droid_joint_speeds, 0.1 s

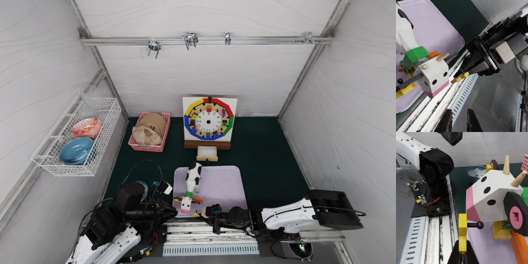R joints 91 74 17 41 9 0, 39 56 132, 17 94 -28, 98 -18 1, 5. L joints -36 19 44 -66 36 -12, 40 153 221, 13 -83 -54, -68 -47 57, 14. Camera -121 64 881, 64 -1 -77, -2 -100 0

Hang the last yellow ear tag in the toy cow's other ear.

[0.02, -0.01, -0.01, -0.01, 0.03, -0.01, 1.00, 0.16, 0.02, 0.02, -0.09, 0.13, 0.15, 0.85]
